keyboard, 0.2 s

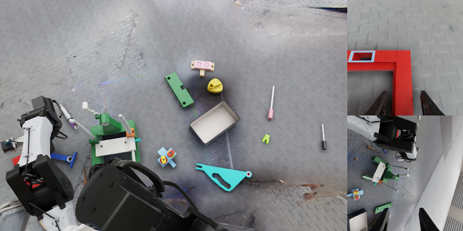R -121 422 46, -61 67 41, -46 -73 51, 42. L -511 851 186, -65 68 -34, -48 -2 88, 49. Camera 875, 0 93 36, 100 0 0

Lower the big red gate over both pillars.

-
